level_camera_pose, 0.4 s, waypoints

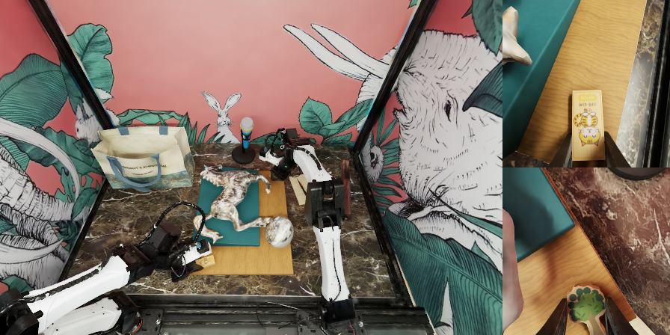R 106 837 651, -34 92 20, 53 2 85, 34. L -168 838 283, 59 79 18, 30 -1 -95, 28. Camera 900, 0 77 64, 100 -1 0
R527709413466592520553502585034 L458709321559579518530499405028

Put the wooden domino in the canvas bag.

R527709413465592520553501585000 L458705320559578518530499405000
